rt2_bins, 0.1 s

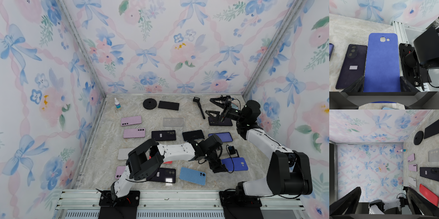R 374 -156 301, 42 91 0, 0 1 -100, 91. L 145 -231 109, -15 -77 -62, -98 3 20, 70. Camera -117 75 885, 63 0 -78, 0 -100 0

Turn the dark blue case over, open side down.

0 128 128 128 128 129 128 0 124 125 117 131 123 123 174
